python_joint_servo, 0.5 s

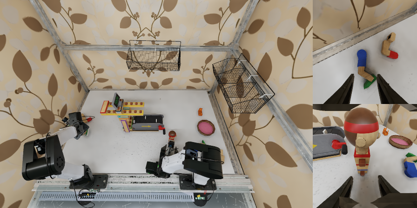R joints 79 95 30 -35 66 99, 186 -164 56, 87 -25 -42, -27 -96 2, 58. L joints 16 84 38 -11 -19 -38, 298 455 64, 38 47 -80, 85 -51 10, 53. Camera -112 -76 867, 63 1 -78, 1 -100 0
right.servo_j([1.371, 1.652, 0.520, -0.609, 1.146, 1.730])
right.gripper.move(0.058)
left.servo_j([0.287, 1.471, 0.657, -0.196, -0.339, -0.666])
left.gripper.move(0.053)

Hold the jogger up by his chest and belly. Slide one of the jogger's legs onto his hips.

right.servo_j([1.365, 1.642, 0.498, -0.540, 1.236, 1.676])
left.servo_j([0.295, 1.487, 0.662, -0.216, -0.351, -0.670])
